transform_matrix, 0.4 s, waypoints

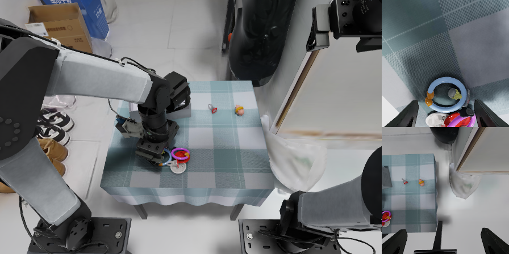R 271 -283 321, 45 -2 -89, -1 -100 1, 92. L 213 71 26, -1 0 -100, 94 -35 -1, 70. Camera -107 -19 571, 60 1 -80, 1 -100 0
right matrix: 0.890 -0.015 0.455 0.271 -0.008 -1.000 -0.016 -0.283 0.455 0.011 -0.890 0.321; gripper: 0.092
left matrix: 0.349 0.937 -0.008 0.213 0.937 -0.349 0.005 0.071 0.002 -0.009 -1.000 0.026; gripper: 0.070

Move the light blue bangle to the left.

right matrix: 0.890 -0.015 0.456 0.271 -0.008 -1.000 -0.016 -0.283 0.456 0.011 -0.890 0.321
left matrix: 0.350 0.937 -0.013 0.213 0.937 -0.350 0.009 0.072 0.004 -0.015 -1.000 0.012; gripper: 0.071
